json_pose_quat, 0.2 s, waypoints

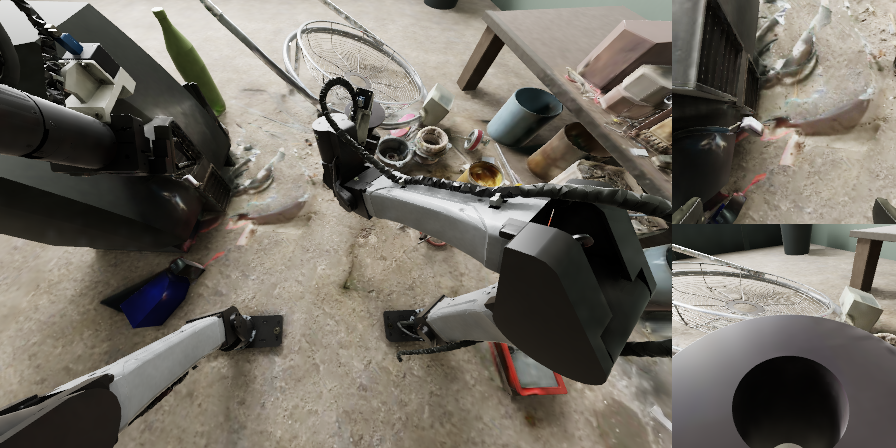R 441 -81 226, 92 -36 -18, -37 -93 -4, 58. L 273 275 311, 50 1 -87, 1 -100 -1, 93. Camera 46 -2 551, 41 -2 -91, -3 -100 1
{"right": {"position": [0.441, -0.081, 0.226], "rotation": [0.106, 0.751, -0.156, 0.633], "gripper": 0.058}, "left": {"position": [0.273, 0.275, 0.311], "rotation": [0.003, -0.967, -0.002, -0.256], "gripper": 0.093}}

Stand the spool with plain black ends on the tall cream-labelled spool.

{"right": {"position": [0.440, -0.081, 0.192], "rotation": [0.124, 0.771, -0.134, 0.611], "gripper": 0.017}, "left": {"position": [0.274, 0.275, 0.311], "rotation": [0.003, -0.967, -0.003, -0.255]}}
